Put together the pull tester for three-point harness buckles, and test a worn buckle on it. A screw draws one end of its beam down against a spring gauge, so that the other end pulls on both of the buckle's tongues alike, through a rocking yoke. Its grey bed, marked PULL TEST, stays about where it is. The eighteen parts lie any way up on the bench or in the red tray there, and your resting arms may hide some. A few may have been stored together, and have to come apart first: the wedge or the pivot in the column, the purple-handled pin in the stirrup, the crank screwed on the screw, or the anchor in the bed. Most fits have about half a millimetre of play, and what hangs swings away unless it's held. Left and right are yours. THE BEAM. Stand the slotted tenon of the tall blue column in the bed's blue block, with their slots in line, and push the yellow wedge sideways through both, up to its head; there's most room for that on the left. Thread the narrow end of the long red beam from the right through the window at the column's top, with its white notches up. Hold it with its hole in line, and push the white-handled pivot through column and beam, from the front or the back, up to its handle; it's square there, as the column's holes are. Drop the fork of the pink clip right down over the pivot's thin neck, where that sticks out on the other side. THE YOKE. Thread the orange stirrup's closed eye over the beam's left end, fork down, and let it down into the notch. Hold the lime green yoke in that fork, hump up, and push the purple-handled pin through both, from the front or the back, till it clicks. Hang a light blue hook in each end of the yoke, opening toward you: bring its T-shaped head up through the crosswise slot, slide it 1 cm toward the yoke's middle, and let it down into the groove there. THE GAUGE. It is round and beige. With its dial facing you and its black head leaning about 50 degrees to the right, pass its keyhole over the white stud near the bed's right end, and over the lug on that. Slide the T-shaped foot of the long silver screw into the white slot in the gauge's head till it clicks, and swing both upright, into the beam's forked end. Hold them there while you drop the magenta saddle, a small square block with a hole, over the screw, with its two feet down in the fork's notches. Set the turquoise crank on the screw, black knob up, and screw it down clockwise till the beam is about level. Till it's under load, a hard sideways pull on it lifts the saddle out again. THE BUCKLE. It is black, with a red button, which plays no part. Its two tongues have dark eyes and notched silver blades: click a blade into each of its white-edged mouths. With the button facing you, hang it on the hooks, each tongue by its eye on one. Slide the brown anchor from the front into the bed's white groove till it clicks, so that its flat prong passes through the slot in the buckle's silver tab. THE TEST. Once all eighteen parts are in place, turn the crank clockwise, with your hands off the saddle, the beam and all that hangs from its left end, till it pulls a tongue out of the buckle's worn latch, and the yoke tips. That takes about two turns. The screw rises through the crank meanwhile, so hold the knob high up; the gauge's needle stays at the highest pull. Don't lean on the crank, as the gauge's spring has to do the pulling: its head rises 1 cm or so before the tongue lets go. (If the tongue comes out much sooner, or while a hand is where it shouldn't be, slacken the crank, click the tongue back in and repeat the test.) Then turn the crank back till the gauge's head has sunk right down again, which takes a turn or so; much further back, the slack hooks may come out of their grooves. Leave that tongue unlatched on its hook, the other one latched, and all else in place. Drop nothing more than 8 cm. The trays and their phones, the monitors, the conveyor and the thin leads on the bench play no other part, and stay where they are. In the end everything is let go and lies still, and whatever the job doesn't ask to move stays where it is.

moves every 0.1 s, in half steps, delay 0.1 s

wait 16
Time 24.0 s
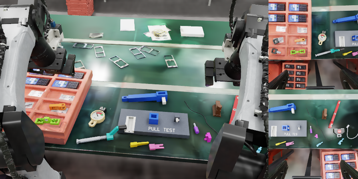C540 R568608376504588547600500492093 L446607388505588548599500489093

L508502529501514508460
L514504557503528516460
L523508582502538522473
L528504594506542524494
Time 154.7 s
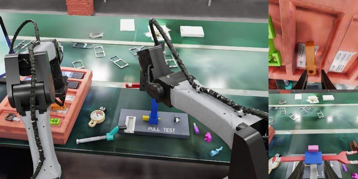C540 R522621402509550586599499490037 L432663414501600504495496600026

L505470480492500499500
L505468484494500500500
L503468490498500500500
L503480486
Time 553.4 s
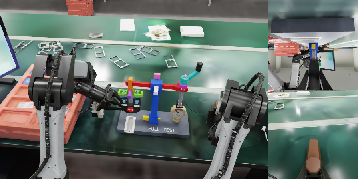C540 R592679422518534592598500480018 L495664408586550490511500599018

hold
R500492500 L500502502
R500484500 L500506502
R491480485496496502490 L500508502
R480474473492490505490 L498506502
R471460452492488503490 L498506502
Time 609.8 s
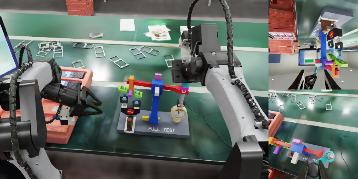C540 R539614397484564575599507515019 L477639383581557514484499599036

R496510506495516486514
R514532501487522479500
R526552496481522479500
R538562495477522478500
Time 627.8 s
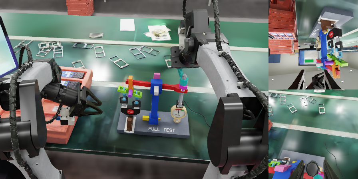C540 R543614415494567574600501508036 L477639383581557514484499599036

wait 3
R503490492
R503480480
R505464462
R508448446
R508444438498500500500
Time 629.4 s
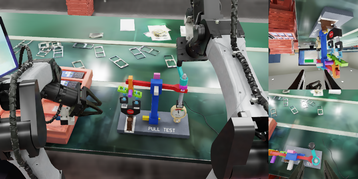C540 R544600404494567574600500508036 L477639383581557514484499599036

R500498494
R498496496
hold
hold
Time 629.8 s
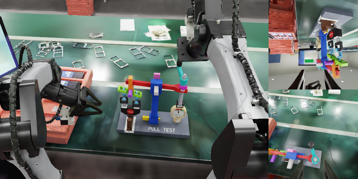C540 R544600403495566575600500508036 L477639383581557514484499599036

hold
hold
hold
hold
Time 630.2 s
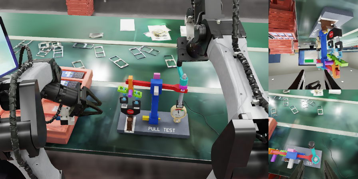C540 R544600403494566574600500508036 L477639383581557514484499599036

hold
hold
hold
hold
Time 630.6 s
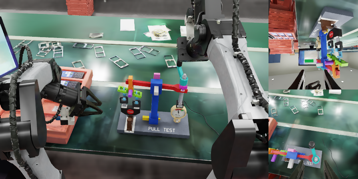C540 R544600403494566574600500508036 L477639383581557514484499599036

hold
hold
hold
hold
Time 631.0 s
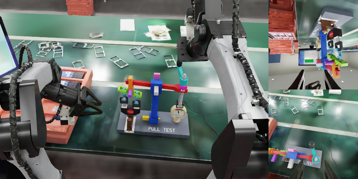C540 R544600403494566574600500508036 L477639383581557514484499599036

hold
hold
hold
hold
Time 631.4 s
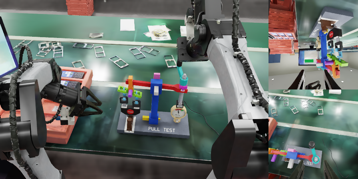C540 R544600403494566574600500508036 L477639383581557514484499599036

done
